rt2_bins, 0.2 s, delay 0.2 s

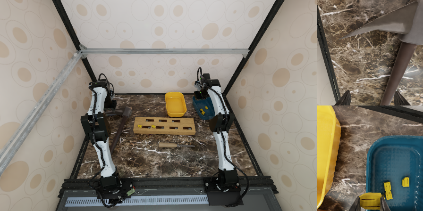R 570 -259 134, 37 4 -93, 23 -97 5, 26. L 436 393 157, 9 10 -99, -4 -99 -11, 55. Camera -127 72 886, 64 -2 -77, -2 -100 1

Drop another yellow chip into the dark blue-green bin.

0 116 112 118 128 134 129 244 128 128 128 128 128 128 101
